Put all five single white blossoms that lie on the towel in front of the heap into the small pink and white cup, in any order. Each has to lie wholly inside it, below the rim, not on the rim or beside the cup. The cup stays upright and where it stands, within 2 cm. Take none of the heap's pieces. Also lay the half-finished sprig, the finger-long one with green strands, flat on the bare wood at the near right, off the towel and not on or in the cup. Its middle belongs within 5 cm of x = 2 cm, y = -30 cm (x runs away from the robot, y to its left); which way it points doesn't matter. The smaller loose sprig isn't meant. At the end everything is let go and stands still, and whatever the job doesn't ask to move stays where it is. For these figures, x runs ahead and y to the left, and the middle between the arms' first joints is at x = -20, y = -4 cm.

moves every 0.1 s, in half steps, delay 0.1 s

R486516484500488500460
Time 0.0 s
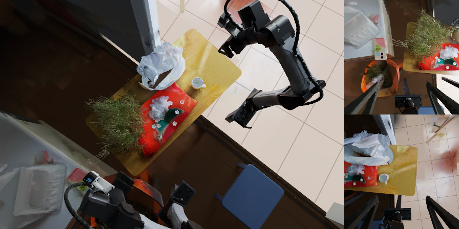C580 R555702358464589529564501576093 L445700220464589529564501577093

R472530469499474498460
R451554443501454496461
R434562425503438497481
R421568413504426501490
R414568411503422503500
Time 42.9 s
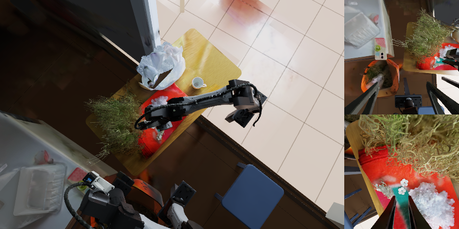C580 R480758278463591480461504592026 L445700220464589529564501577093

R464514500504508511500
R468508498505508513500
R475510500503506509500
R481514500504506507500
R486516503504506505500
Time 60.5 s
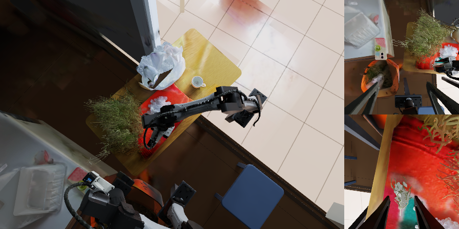C580 R485768268484594470413501550049 L445700220464589529564501577093

R496500495
R496500495
R498500494
R498500494
R501500496
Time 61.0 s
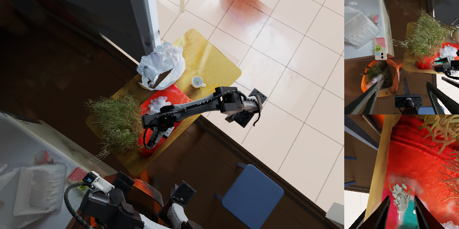C580 R485769268483594469414501550049 L445700220464589529564501577093

R501498496
R501500496
R501498496
R501498496
R501498496
R501498496
R501498497
R501500497497500499495
R501500496497500499495
R503500497497500499491
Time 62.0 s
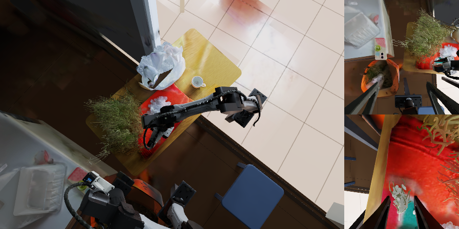C580 R484769268483594469414501550046 L445700220464589529564501577093

R503502497497500499491
R504502499499500498491
R506502500499500498491
R506502500499500498491
R507502502499500498491
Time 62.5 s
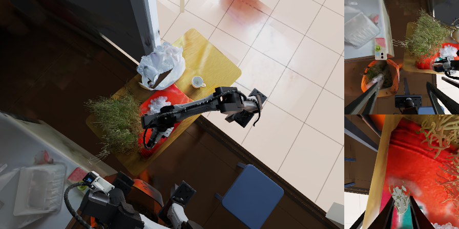C580 R484768267482593468414500551030 L445700220464589529564501577093

R507502502501500497491
R510502503501500496491
R510502503501500496491
R510502503501500497495
R507478502501504496495
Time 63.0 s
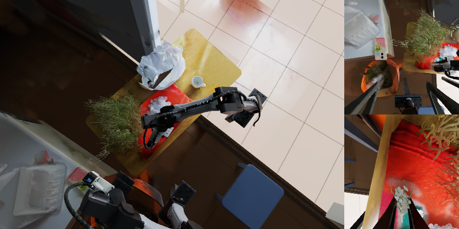C580 R484768267481593468414500550023 L445700220464589529564501577093

R503452503501508496495
R520418516501516496506
R532388531502522499500
R573400564503528501500
R603414591501532504500
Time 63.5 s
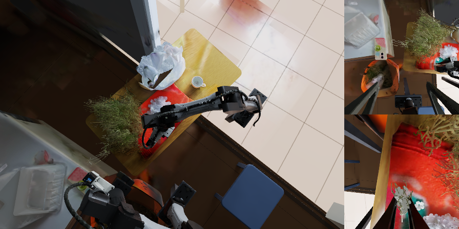C580 R487763268483593469417504556023 L445700220464589529564501577093

R621440613502534506500
R609458619503536509500
R600466613504534511500
R600468607505532513500
R600468607503532514500
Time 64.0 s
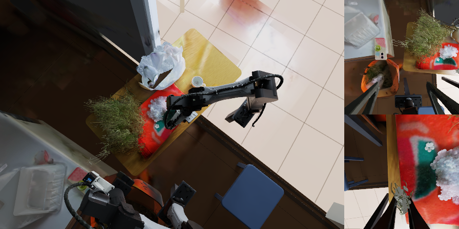C580 R514757288480594473431506572023 L445700220464589529564501577093

R605472608505530513500
R607474607504530511500
R612478603505526509500
R619482599504524505500
R627488594501520504500
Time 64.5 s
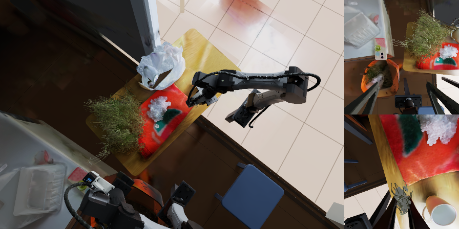C580 R535755310470593481451502587023 L445700220464589529564501577093

R622510583500516500500
R616530572500510500500
R578552541
R543562519499490503500
R508552504500484506500
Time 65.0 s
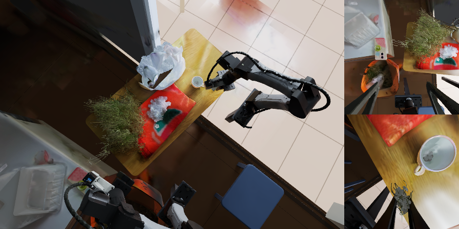C580 R557762327469594487469503595023 L445700220464589529564501577093

R490542508503488509500
R485526512506492511500
R485518512506494511500
R488512508505496509500
R491508505503496508500
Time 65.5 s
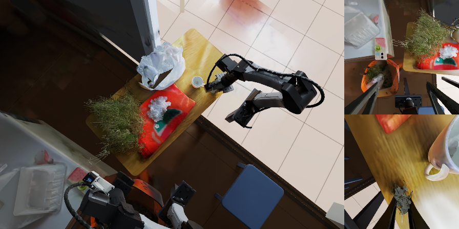C580 R557771328469594485463503593023 L445700220464589529564501577093

R494502502502498506500
R496496501
hold
R502496499
R504496499
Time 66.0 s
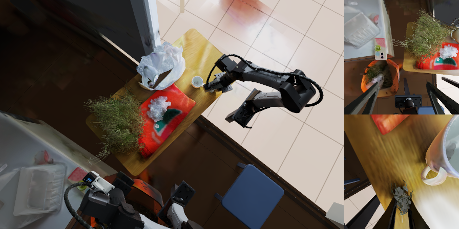C580 R556772329467593486463501593023 L445700220464589529564501577093

R504496499
R503496497
R503496497
R503496497
R504496499
R503496497
R503496497
R503496497
R504496499499498503521
R503494497499498503521
R503494497499498503513
R503494497
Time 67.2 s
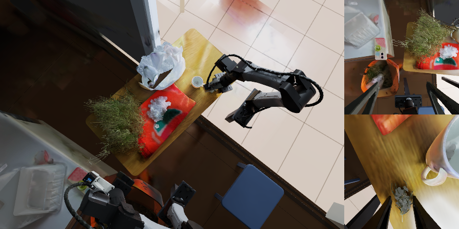C580 R556772329467593485463501593043 L445700220464589529564501577093

R503474497501494502500
R501456497501490502500
R496418499501484502500
R490386501501478504500
R462382475499470503500
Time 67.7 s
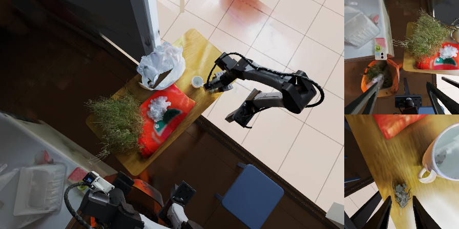C580 R555766330467593485459500591043 L445700220464589529564501577093

R444396443496466499500
R420434409494462496500
R409466400491468493500
R397484404493474492500
R388486416499478496500
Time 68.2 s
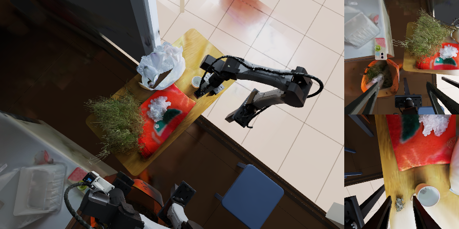C580 R538752317472593476435500576043 L445700220464589529564501577093

R380480423501478502500
R373476425504478505500
R371478426504476505500
R370478424504476505500
R377480424503474503500
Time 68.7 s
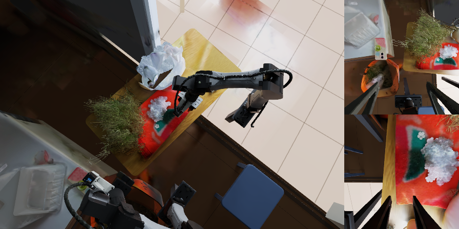C580 R513752298479593469421503561043 L445700220464589529564501577093

R383482424504472501500
R394492426504472499500
R406504431505472496500
R437526452504478494500
R462540469504486494500
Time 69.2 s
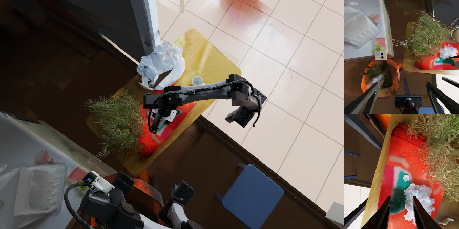C580 R485752281481592465411499545043 L445700220464589529564501577093

R492544488504492492500
R495536498503496497500
R494522500
R494516500
R496518501
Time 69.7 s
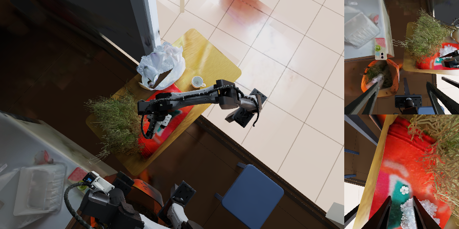C580 R482761278486593465409502542043 L445700220464589529564501577093

R498518501
R501514502
R503508501
R503504501
R503504501
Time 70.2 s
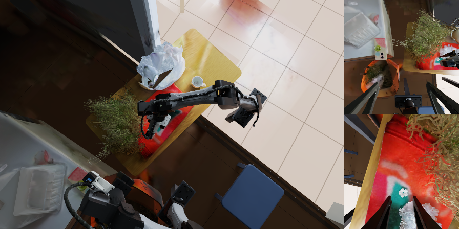C580 R482763278486593465409502542043 L445700220464589529564501577093

R505504502
R505504502
R505504502
R505502502
R503502503
R503502503
R503500503
R503500503
R505502502
R501514504502498499493
R499530504502498499493
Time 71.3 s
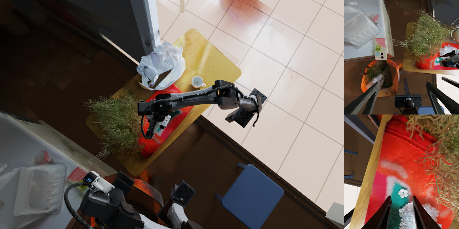C580 R482763278486593465409502542042 L445700220464589529564501577093

R499536504504498499495
R498536505
R498526505
R496516506
R498510505
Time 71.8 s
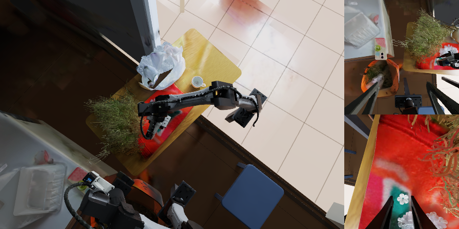C580 R481768278486593465409502542036 L445700220464589529564501577093

R498510505
R500510506
R500510506
R500510506
R500510506
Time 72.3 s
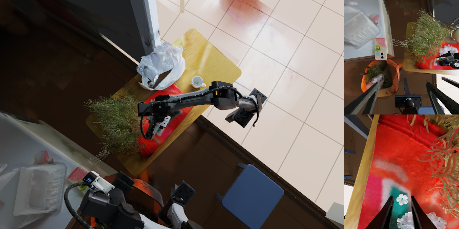C580 R481769278486593465409502542036 L445700220464589529564501577093

R502510506
R502510506
R502510506
R500508506
R502508506
R502508506
R502508506
R501512508
R501516510
R501514510
R501514510
R501512510
R501512510
R503512509
R503512509
R501512510
R501512510
R501512510
R503512509
R501512510
R503512509
R503512508
R503512508
R503512508
R503512508
R503512508
R503512508
R504510505
R504510505
R504510505
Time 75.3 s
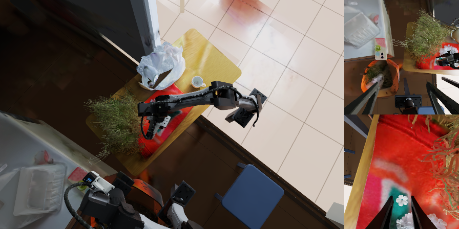C580 R481769278485593465409501541036 L445700220464589529564501577093

R504510505
R504510505
R504510505
R504510505
R504508505
R504508505
R504508505
R504508505501500497495
R504506505501500497495
R504506505501500497495
R506506506501502496495
R506506504501502496495
R506508506501502496495
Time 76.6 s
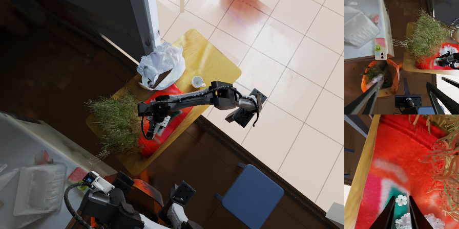C580 R481769278485593465408500539028 L445700220464589529564501577093

R506508506502502495495
R506506506502504495495
R506506506502504493495
R508506506502504493495
R508506506502504493495
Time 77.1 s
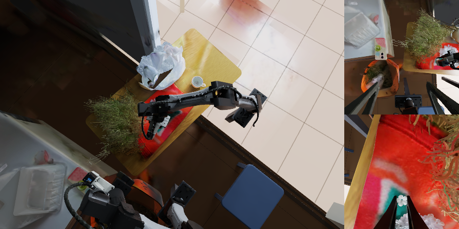C580 R480769278485592465408499539020 L445700220464589529564501577093

R508506506502504493495
R506482506500510494495
R504458505500514494495
R502418506501524496508
R500378506501532496500
